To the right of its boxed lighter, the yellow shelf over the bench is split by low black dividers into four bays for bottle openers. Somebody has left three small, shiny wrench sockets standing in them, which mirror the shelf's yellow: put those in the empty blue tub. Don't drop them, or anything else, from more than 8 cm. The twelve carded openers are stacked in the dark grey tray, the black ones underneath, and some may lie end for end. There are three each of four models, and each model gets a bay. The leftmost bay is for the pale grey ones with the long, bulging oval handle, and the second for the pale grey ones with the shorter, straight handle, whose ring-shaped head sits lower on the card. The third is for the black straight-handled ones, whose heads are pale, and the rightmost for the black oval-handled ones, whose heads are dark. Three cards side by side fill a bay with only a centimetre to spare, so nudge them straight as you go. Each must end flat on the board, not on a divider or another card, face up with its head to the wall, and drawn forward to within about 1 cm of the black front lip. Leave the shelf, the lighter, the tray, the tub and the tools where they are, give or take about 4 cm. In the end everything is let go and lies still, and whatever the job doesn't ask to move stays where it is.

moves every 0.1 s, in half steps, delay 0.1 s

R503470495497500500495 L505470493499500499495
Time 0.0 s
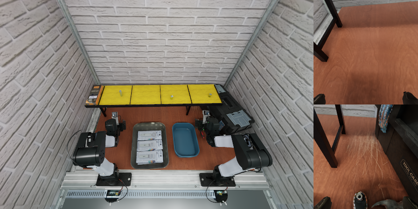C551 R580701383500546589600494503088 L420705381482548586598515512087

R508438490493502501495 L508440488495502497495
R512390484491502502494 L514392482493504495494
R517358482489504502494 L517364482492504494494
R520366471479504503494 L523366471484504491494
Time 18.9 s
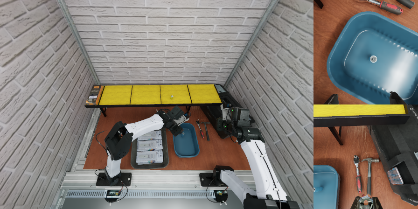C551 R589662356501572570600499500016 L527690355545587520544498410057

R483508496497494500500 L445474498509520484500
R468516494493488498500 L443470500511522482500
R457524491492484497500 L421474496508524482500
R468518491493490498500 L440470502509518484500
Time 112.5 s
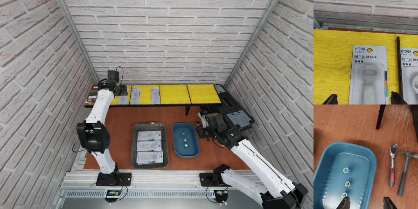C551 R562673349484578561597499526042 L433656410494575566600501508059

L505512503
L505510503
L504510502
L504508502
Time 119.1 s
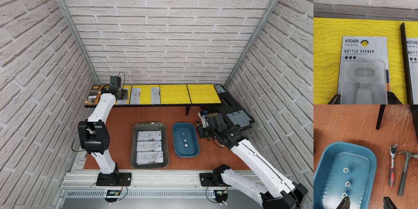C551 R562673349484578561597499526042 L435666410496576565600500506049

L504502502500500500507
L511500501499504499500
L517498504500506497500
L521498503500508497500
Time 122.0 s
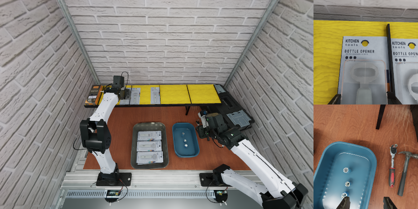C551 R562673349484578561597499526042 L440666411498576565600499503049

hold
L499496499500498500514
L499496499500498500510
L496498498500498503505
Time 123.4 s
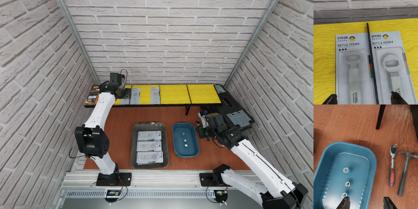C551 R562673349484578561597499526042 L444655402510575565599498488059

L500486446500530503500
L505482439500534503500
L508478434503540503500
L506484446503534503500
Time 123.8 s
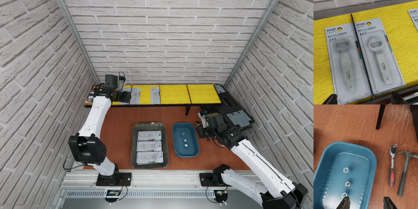C551 R562673349484578561597499526042 L446652392521576562596498471059

L513490440503538503500
L523498436501542501500
L517506453500534503500
L522510450501536501500
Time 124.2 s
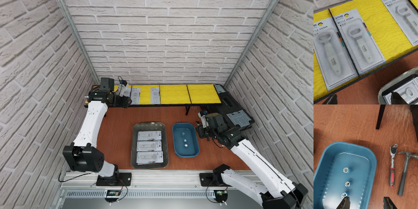C551 R562673349484578561597499526042 L450650381532576557588498453059

L530518449501540501500
L525518459501532501500
L535520458503536500500
L543526458506538500500
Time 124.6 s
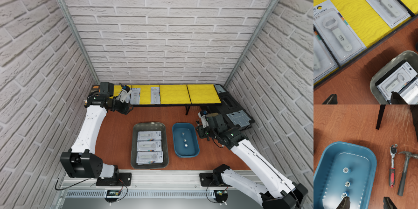C551 R562673349484578561597499526042 L454653374541576550580497440059

L542526463503536500500
L546530464506538500500
L548532467507542499500
L541530474507534499500
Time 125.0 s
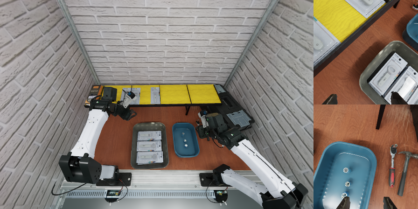C551 R562673349484578561597499526042 L461659365549577540567496426059

L544532480509538498500
L546536483510540496500
L539530489510534496500
L543538491510538496500
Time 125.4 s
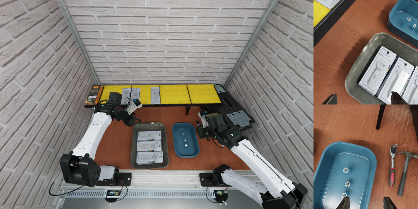C551 R562673349484578561597499526042 L468666359556577529552495415059

L545544497510540496500
L540544499509536498500
L541556501506538497500
L544562504507540496500
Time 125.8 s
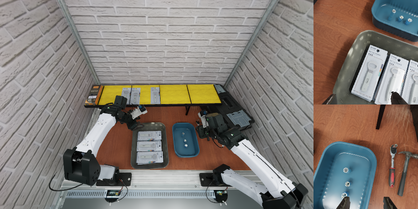C551 R562673349484578561597499526042 L473672357561577522538496407059

L539554505506534497500
L541562504504538496500
L544564504506540495500
L537558502506536495500
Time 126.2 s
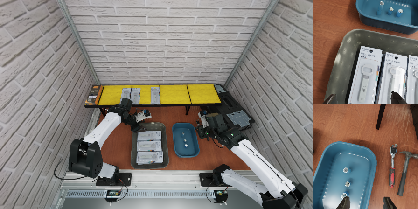C551 R562673349484578561597499526042 L479682356564576509518497402059

L528562502504526496500
L518554505506516495500
L515556508506512495500
L514552509503510495500
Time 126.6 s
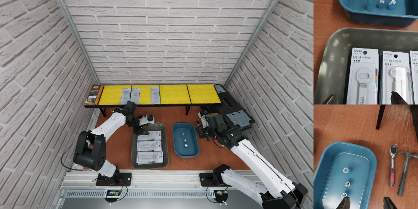C551 R562673349484578561597499526042 L482691354564576503507497400059

L512544511503508495500
L511536512503506495500
L508530509502504496500
L507528507
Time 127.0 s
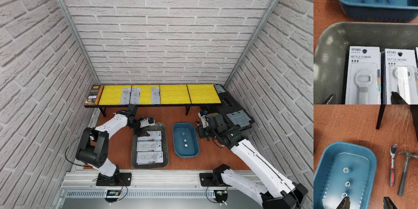C551 R562673349484578561597499526042 L483696355565576502505498400059

L505528506
L504530504
L504530504
L504526504
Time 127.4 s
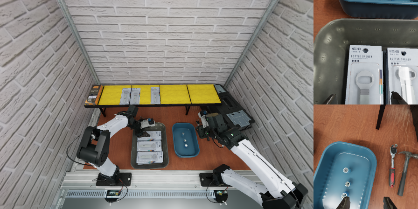C551 R562673349484578561597499526042 L483699355565576502505499400059

L504518504
L503514503
L504512502
L503512500
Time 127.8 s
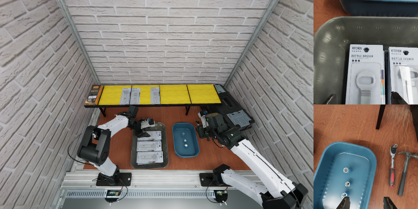C551 R562673349484578561597499526042 L484700355565576503505500400059

L503512500
L503512500
L500506500
hold
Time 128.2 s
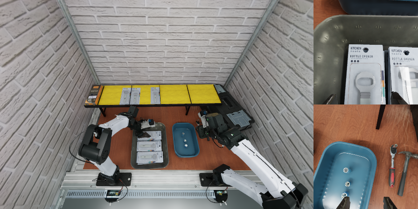C551 R562673349484578561597499526042 L484702355566575501504498400059

hold
hold
hold
L499508499
L499516496
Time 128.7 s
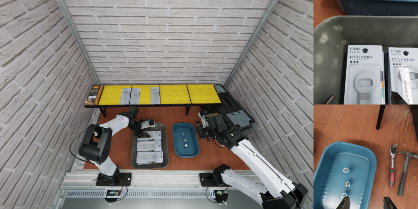C551 R562673349484578561597499526042 L484702355566575501503498400059

L499522496
L499522499
L500520503
L501520504
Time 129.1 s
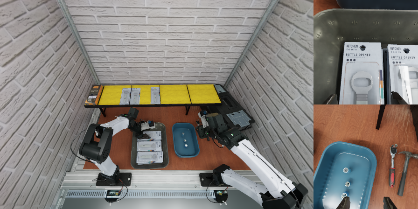C551 R562673349484578561597499526042 L484705354566575500503498400059

L501520504
L501520504
L501514504
L500514506
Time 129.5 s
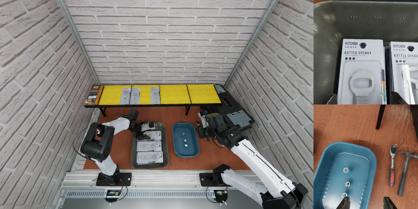C551 R562673349484578561597499526042 L484708354566575500503498400059

L500514506
L500514506
L500510503
L500504503
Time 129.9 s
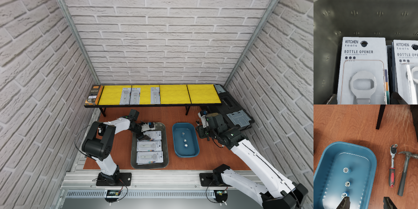C551 R562673349484578561597499526042 L484710355566575501503498400059

hold
hold
hold
L500502500500500500495
L500502500500500500495
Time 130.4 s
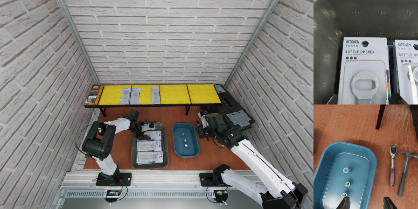C551 R562673349484578561597499526042 L484710355566575501503499400057

L500502500500500500494
L500502500500500500494
L500500500500500500494
L500500500500500500494
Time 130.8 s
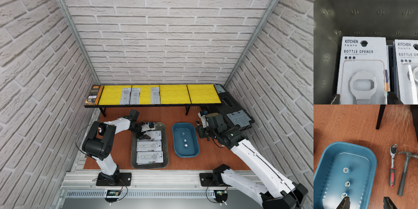C551 R562673349484578561597499526042 L484710355566575501503498400051

L500500500500500500495
L500500500500500500495
L501478504500500500507
L502454509
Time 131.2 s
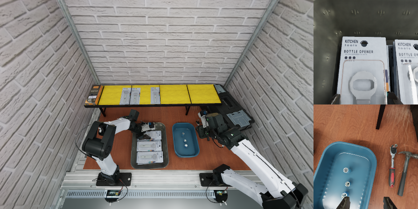C551 R562673349484578561597499526042 L484710355566575501503498400051

L502422509
L505394512
L500372506503492500500
L496364498500486500500
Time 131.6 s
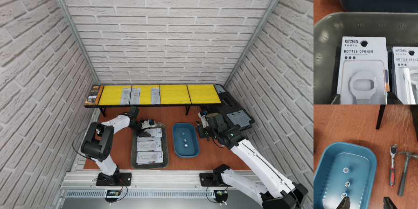C551 R562673349484578561597499526042 L485702357566575501503499400051

L490374492497470500500
L488386492494456503500
L483396493493448504500
L484396501496442504500
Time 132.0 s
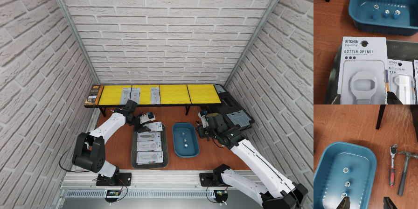C551 R562673349484578561597499526042 L484682356567574512518499402050

L484396509498440504500
L481396509498438504500
L479394513498436504500
L477394513500434503500
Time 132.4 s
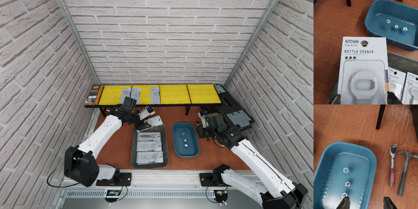C551 R562673349484578561597499526042 L484668357561575527542498409050

L475402517500434503500
L472408523501432501500
L470422532503432503500
L469430541503430503500
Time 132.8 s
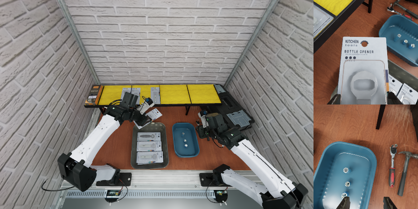C551 R562673349484578561597499526042 L483656359552576539562498422050

L470446556503430503500
L471460569503430503500
L470476581505432503500
L471482588507432502500
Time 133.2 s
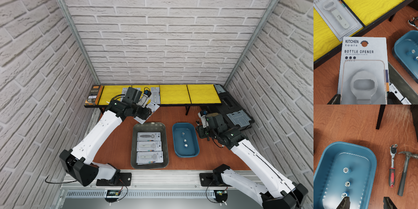C551 R562673349484578561597499526042 L482651367536578551584497445050

L472484595510432502500
L473480602513432502500
L476478605516434499500
L477478604517434501500
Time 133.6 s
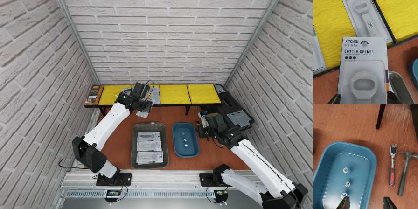C551 R562673349484578561597499526042 L480655380518580557596499471050

L476480602518438500500
L475482603517444501500
L473482578517456501500
L473484572515468502500
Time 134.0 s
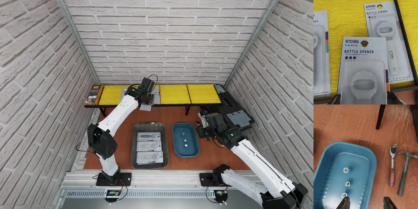C551 R562673349484578561597499526042 L481658394505580560600500492050

L468486566515478502500
L471482572515482502500
L477484567515486502500
L483480559515490502500
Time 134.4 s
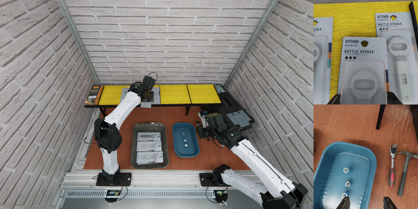C551 R562673349484578561597499526042 L479662402501580560600500498050

L485476543515492502500
L484478539513492502500
L484480536513492502500
L485480537511494503500
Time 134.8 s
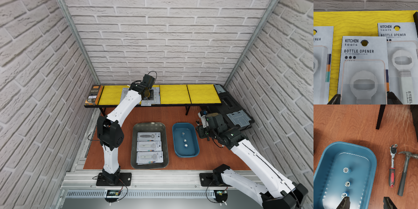C551 R562673349484578561597499526042 L478663406500579562600500500050

L485482535511494503500
L485482535511494503500
L484482533511494503500
L486480532511494503500
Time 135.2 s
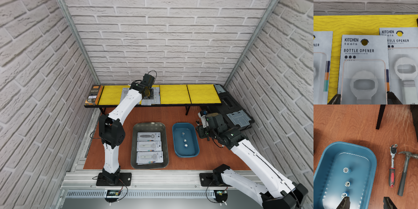C551 R562673349484578561597499526042 L478664409500579561600500500050

L489476526513494502500
L487472522513494502500
L488472519513494502500
L488472519513494502500
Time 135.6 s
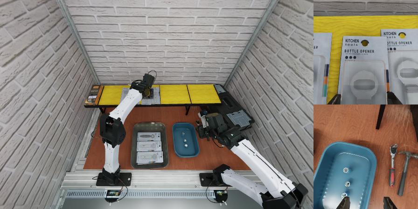C551 R562673349484578561597499526042 L478665410500579561600500500049

L488472519513494502500
L488472519513496502500
L489476515510496502500
L491486508505496503500
L496492504
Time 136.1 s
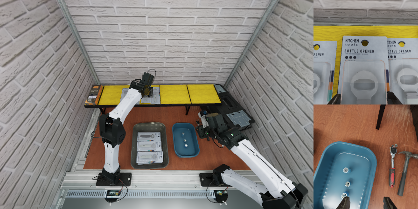C551 R562673349484578561597499526042 L477662412499576565600501501049

hold
L500504497
L502508496
L502508496
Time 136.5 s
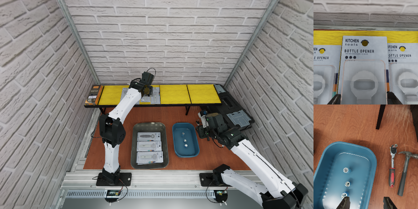C551 R562673349484578561597499526042 L476661413497575566600501502049

L502508496
L502506496
L502506496
L502504496
L500504497
L500504497
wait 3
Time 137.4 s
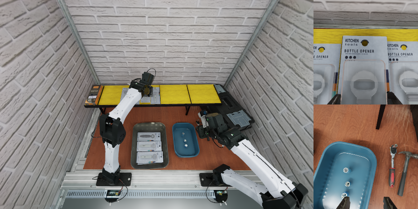C551 R562673349484578561597499526042 L476661412497576565600502502049

L499508499
L499512499499500499500
L496518498497500497500
L497516500
L499516501500498494500
L497510503502498493500
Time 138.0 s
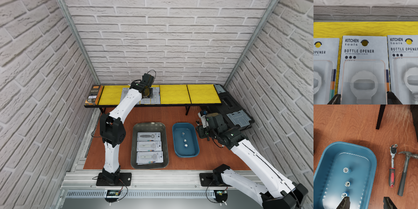C551 R562673349484578561597499526042 L476665411496578563600503502049

L497500505503498492500
L497498503502498493500
L496498498
L496496498
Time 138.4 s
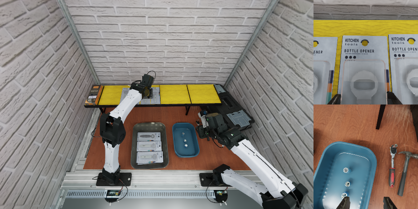C551 R562673349484578561597499526042 L476666412497577563600502503049

L496496498
L496496498
L496496498
L496496498
L497496497
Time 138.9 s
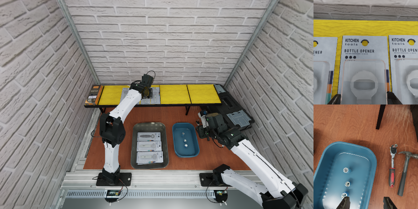C551 R562673349484578561597499526042 L476666412498577563600500503049

L497496497
L497496497
L497496497
L497496497
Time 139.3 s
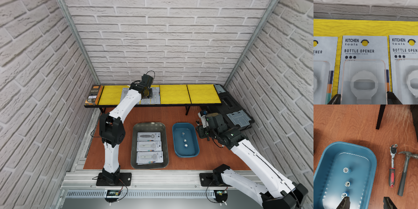C551 R562673349484578561597499526042 L476666412498577563600499503049

L497496497501500501514
L499496499501500501509
hold
L501494501
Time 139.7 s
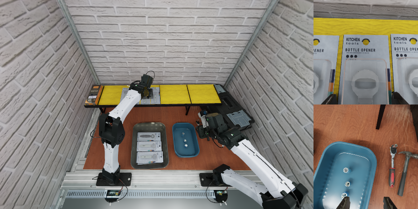C551 R562673349484578561597499526042 L475666412498578563600500504059

L501496501
L501496501
L501496501
L501468499
L503440495503504500500
L506432468503516500500
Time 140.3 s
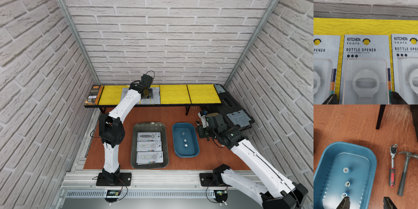C551 R562673349484578561597499526042 L475662412498577564600499504059

L507450442500530500500
L507480430494532503500
L513482424494538500500
L518482424497542500500
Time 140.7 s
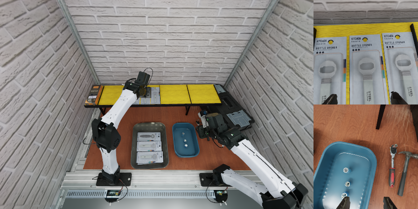C551 R562673349484578561597499526042 L474653403505575565600500493059

L521490430494542500500
L524490428497544500500
L527492422499548499500
L526502431496542498500
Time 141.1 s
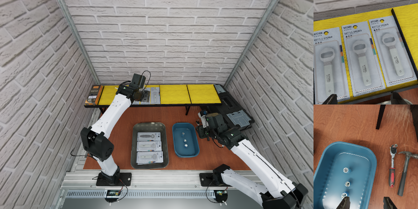C551 R562673349484578561597499526042 L474651391515576563597501476059

L531506429497546497500
L535516425499550499500
L533526435496544498500
L537526437500546497500
